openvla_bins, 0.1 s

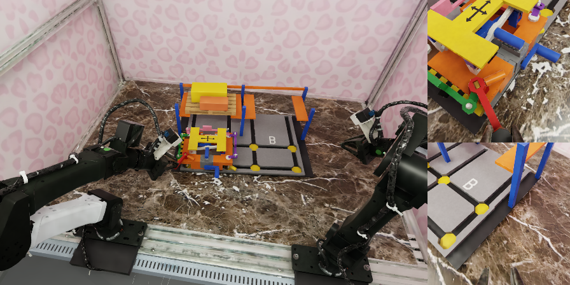R 415 4 821, -50 -9 86, 79 -45 42, 19. L -127 63 825, 66 14 74, 51 63 -58, 17. Camera 746, 0 -67 -74

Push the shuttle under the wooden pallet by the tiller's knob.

128 128 128 128 128 128 51 128 128 128 128 128 128 32
